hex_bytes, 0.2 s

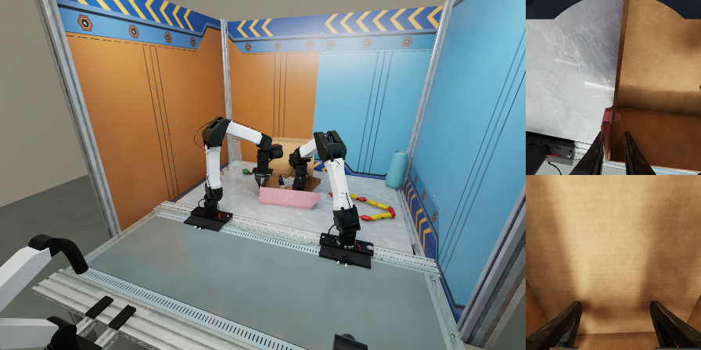R 193 617 1142, -2 100 3, 24 -3 97, 80. L -3 542 1117, -3 100 1, 99 3 -14, 24. Camera 634, 0 39 92, 100 0 0

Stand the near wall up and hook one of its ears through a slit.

8008008008007FF80F2518047D17FF804802865E08
